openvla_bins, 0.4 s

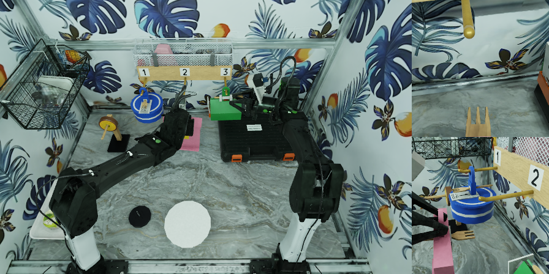R 102 -131 816, -94 -21 27, 33 -75 58, 35. L -87 -81 868, 7 -53 85, 99 11 -2, 31. Camera 898, 0 -63 -78

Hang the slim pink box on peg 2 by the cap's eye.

128 128 128 128 128 128 99 132 118 133 130 129 127 65
